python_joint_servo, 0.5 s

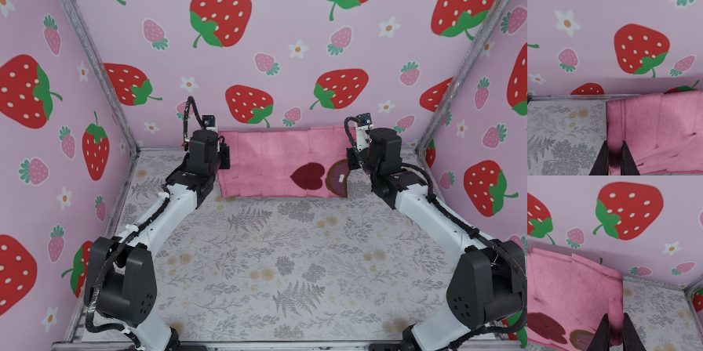R joints 15 92 75 -4 12 -7, 497 -208 290, 93 4 -36, 11 -98 18, 12. L joints -16 95 76 -5 -15 -6, 500 197 277, 92 -2 -39, -2 -100 0, 11. Camera -127 62 909, 63 0 -77, -1 -100 0
right.servo_j([0.265, 1.600, 1.302, -0.073, 0.205, -0.119])
right.gripper.move(0.012)
left.servo_j([-0.288, 1.652, 1.333, -0.094, -0.257, -0.108])
left.gripper.move(0.011)

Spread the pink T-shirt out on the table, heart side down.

right.servo_j([0.210, 1.874, 1.715, 0.164, 0.158, -0.231])
right.gripper.move(0.000)
left.servo_j([-0.223, 1.915, 1.728, 0.190, -0.213, 0.005])
left.gripper.move(0.000)
